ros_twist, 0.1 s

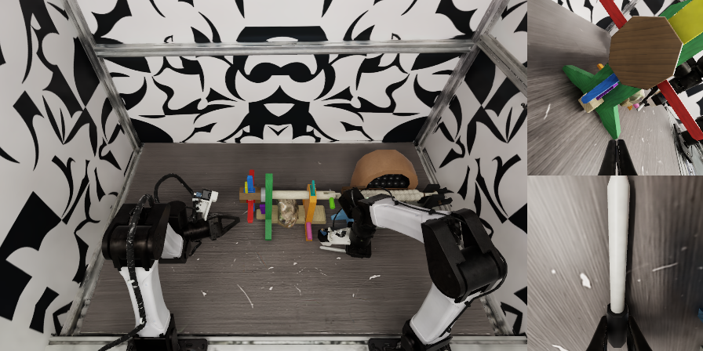R 276 -216 16, 1 -6 -100, 98 -19 2, 15. L 352 149 75, 36 -92 -15, -60 -35 72, 0. Camera -126 59 882, 63 0 -78, 0 -100 0

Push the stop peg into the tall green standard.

right_twist: {linear: {x: 0.019, y: 0.010, z: 0.022}, angular: {x: 0.08, y: -0.08, z: 0.02}}
right_gripper: {position: 0.002}
left_twist: {linear: {x: 0.000, y: 0.000, z: 0.000}, angular: {x: 0.00, y: 0.00, z: 0.00}}
left_gripper: {position: 0.000}
